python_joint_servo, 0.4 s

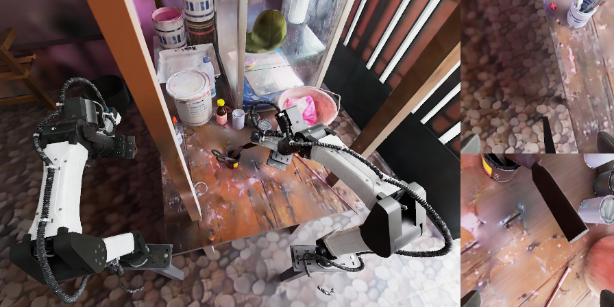R joints 26 83 70 -47 1 -49, 326 -154 168, 46 19 -87, 87 -30 39, 93. L joints 13 71 78 -70 5 12, 275 358 241, 47 2 -88, 1 -100 -2, 93. Camera -129 -5 826, 56 1 -83, 1 -100 -1
right.servo_j([0.458, 1.451, 1.214, -0.813, 0.026, -0.852])
right.gripper.move(0.093)
left.servo_j([0.229, 1.233, 1.356, -1.214, 0.084, 0.201])
left.gripper.move(0.093)

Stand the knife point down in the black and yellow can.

right.servo_j([0.406, 1.357, 1.266, -0.943, 0.065, -0.488])
right.gripper.move(0.094)
left.gripper.move(0.094)
